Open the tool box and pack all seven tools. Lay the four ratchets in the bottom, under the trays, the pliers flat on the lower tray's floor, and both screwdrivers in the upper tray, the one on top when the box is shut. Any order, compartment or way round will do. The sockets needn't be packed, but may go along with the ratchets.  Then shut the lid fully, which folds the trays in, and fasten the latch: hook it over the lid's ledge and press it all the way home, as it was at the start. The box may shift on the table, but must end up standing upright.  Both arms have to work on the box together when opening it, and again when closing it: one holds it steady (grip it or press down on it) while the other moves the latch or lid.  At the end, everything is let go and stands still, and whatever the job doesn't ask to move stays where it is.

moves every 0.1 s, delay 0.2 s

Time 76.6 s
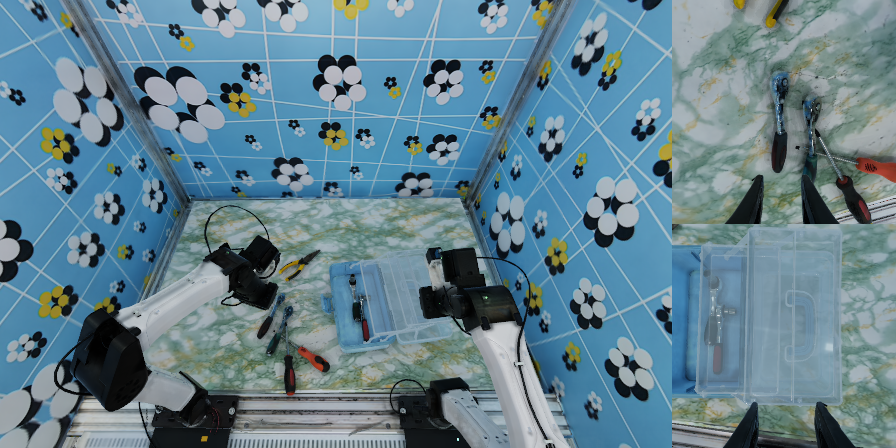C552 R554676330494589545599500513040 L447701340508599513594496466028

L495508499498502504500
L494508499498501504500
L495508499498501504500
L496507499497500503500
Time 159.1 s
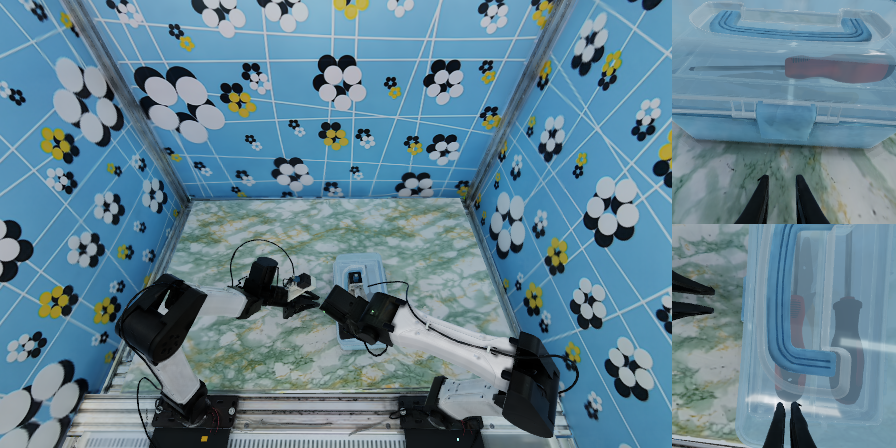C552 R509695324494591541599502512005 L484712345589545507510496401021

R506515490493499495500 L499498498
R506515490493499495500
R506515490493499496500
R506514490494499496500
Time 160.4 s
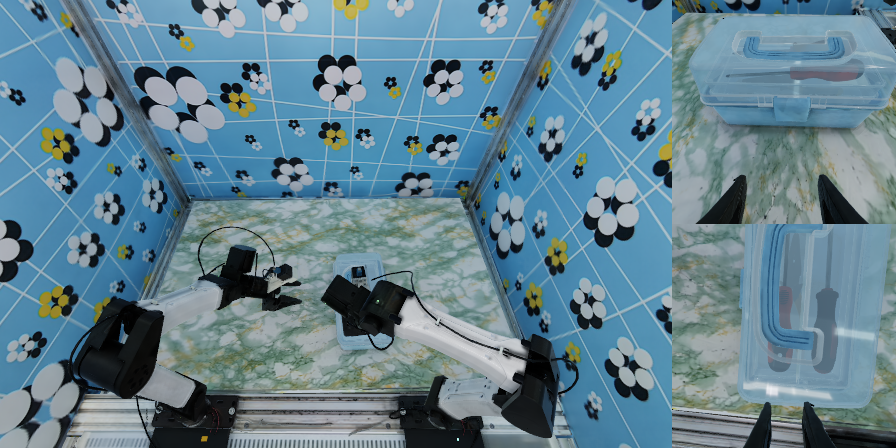C552 R513685320497594534599499512027 L469698346586551510510502401056

R538464480501500499528 L479493485492504507505
R536466481501499499518 L489497488493503504500
R526475487501500499510 L496500491495502502500
R517483492 L498498496496501501500
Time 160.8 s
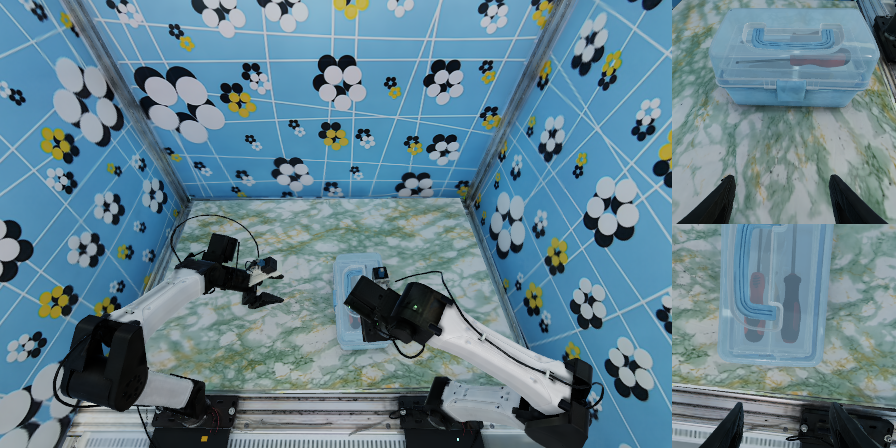C552 R523675314496594534599499512065 L460692345581558508509500400069

R509490497 L499497500
R505491499 L499496501
R503490500 L499497502
R502490501 L499499502
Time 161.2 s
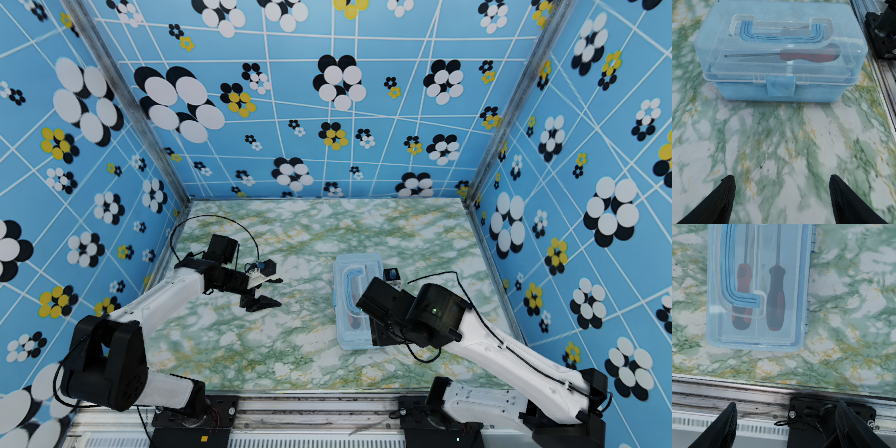C552 R528672311498594533599498512070 L459692343580560504507497400069

R502491501
R501494501
R502497501
R501498501
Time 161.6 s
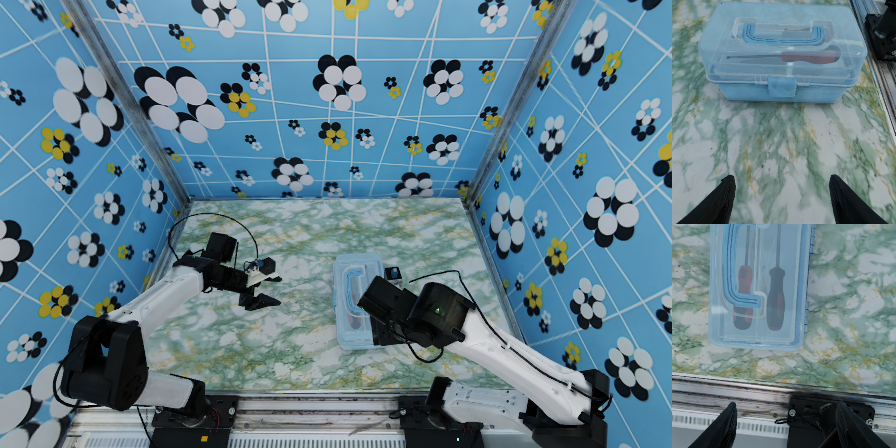C552 R528671311497594534599499512070 L459691343580560504508497400069

R500498502
R500499502
hold
hold
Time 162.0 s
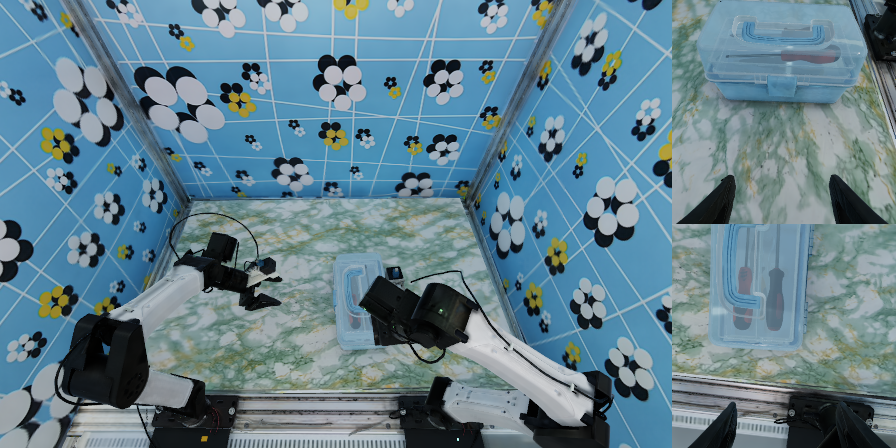C552 R529670311497594534599499512070 L459692343580560504508496400069

hold
hold
hold
hold
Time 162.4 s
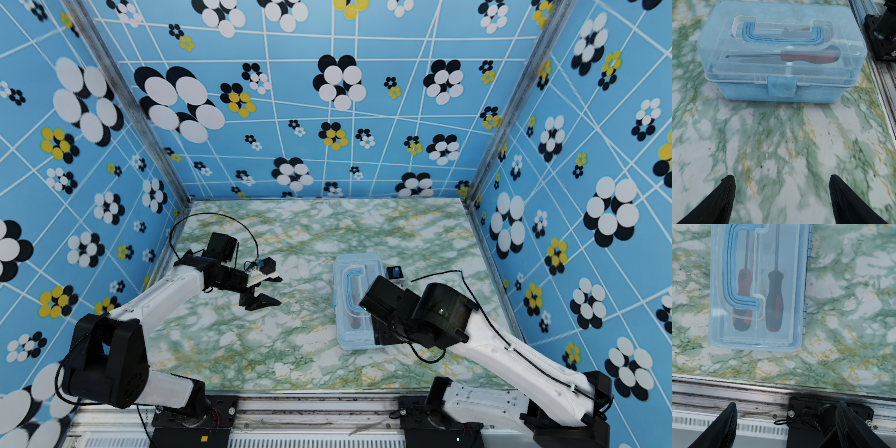C552 R529670311497594535599499512070 L459692343580560504508496400069

hold
hold
hold
hold
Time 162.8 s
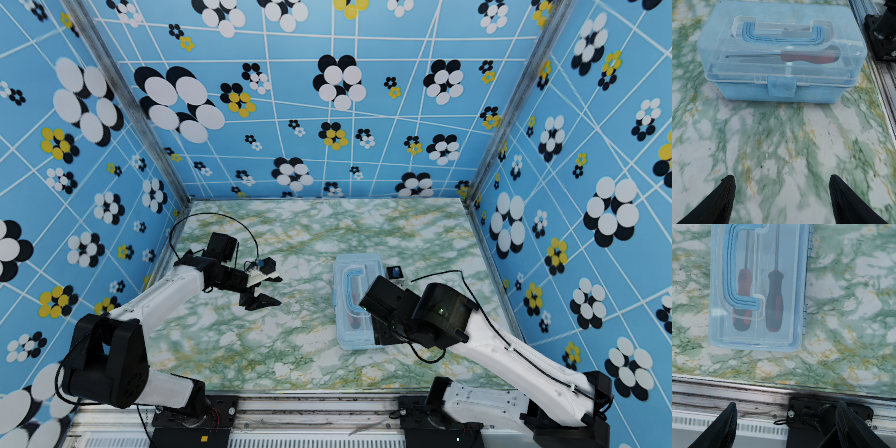C552 R529670311497594535599499512070 L459692343580560504508496400069

hold
hold
hold
hold
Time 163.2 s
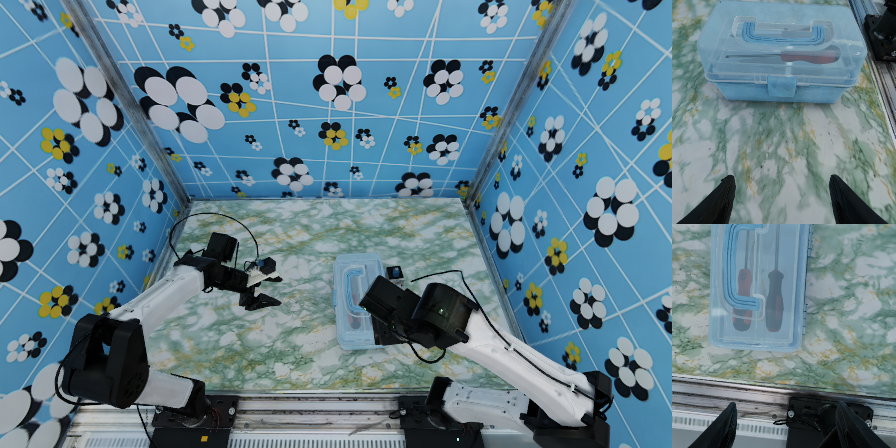C552 R529670311497594535599499512070 L459692343580560504508496400069

done
